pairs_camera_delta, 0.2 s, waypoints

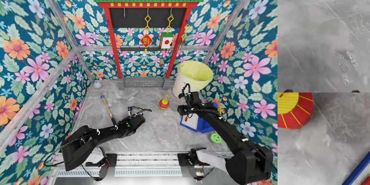R 317 132 733, -8 20 98, 97 -19 12, 28. L -48 202 773, -2 -14 99, 98 -18 0, 57. Camera 799, 0 -62 -78

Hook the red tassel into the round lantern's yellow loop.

R: position x=+40 y=+22 z=-5 rotation rx=+6.7 ry=+14.8 rz=+19.8 grip=+1 | L: position x=-80 y=+30 z=-11 rotation rx=-12.9 ry=-9.6 rz=-6.4 grip=-7
